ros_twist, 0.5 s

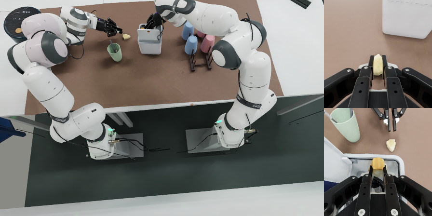R 582 78 125, 0 71 -71, 100 -6 -6, 21. L 636 241 71, 4 -82 -57, -100 -5 1, 16. Camera -221 28 1098, 29 -2 -96, -8 -100 -1

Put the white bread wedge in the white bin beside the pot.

right_twist: {linear: {x: 0.000, y: 0.000, z: 0.001}, angular: {x: 0.00, y: 0.01, z: 0.00}}
right_gripper: {position: 0.044}
left_twist: {linear: {x: 0.000, y: 0.000, z: 0.000}, angular: {x: 0.00, y: 0.00, z: 0.00}}
left_gripper: {position: 0.058}
